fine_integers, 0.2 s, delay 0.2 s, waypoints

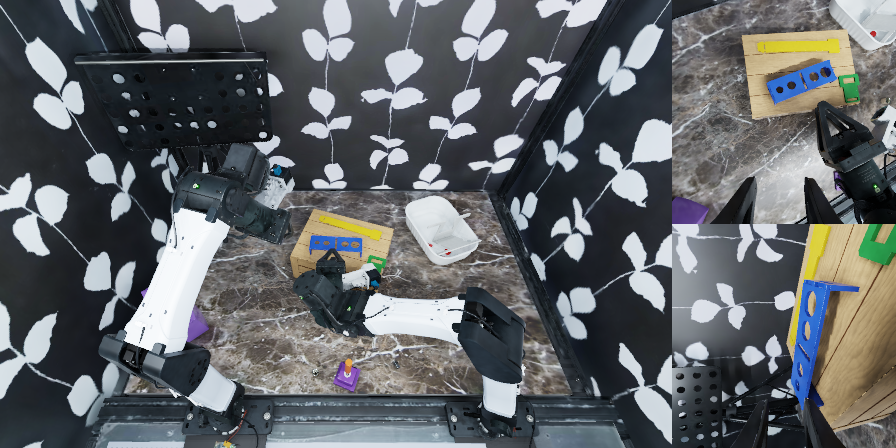R 325 68 189, 97 -3 -25, -26 -6 -97, 28. L 302 179 328, 39 -32 -87, -42 -90 14, 34. Camera -120 63 871, 63 0 -78, 1 -100 1
32515,6802,18880,-14308,13901,-11399,2785,30164,17902,32793,27655,-5668,6728,3384

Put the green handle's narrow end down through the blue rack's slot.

32103,2858,18671,-20109,11787,-12025,3898,30153,17857,32700,27570,-5761,6793,3374
